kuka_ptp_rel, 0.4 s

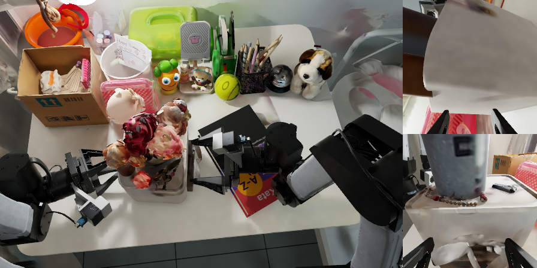R joints 29 119 31 76 -57 -7, 263 -1 83, 5 99 -11, 100 -6 -5, 87. L joints 4 105 11 72 69 95, 266 172 80, 40 -90 -14, -30 2 -95, 51. Camera 42 4 728, 40 -3 -91, -4 -100 1

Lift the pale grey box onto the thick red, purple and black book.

R: PTP_REL {A1 0.39, A2 0.49, A3 1.61, A4 -1.22, A5 -0.93, A6 -0.05}
R: GRIP(87.6)
L: PTP_REL {A1 -1.98, A2 3.03, A3 -1.54, A4 7.81, A5 -2.72, A6 -3.00}
L: GRIP(49.6)
